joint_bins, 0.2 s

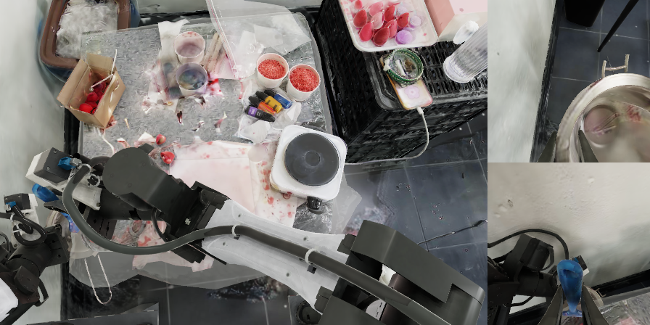R joints 55 106 57 31 -24 4, 234 236 176, 15 95 -27, 96 -20 -19, 16. L joints 40 99 10 29 19 26, 221 346 -51, 58 6 -82, 14 -99 2, 18. Camera 118 1 682, 28 -8 -96, -10 -99 5

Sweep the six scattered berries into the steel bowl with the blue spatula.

131 137 140 125 131 129 0 128 128 128 128 128 128 2
